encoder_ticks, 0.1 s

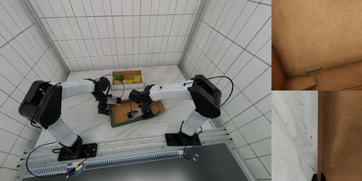R joints 59 92 55 -55 1 -46, 156 -100 33, 0 -2 -100, 99 16 0, 2. L joints -27 95 58 -49 11 70, 248 142 39, -2 -21 -98, -99 13 0, 92. Camera -164 -1 675, 66 -7 -75, -11 -99 0
2720,3095,2679,1427,2059,1526,2,1743,3131,2713,1493,2178,2846,92

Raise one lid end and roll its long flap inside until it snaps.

2721,3096,2677,1448,2068,1527,0,1752,3185,2783,1414,2204,2858,92
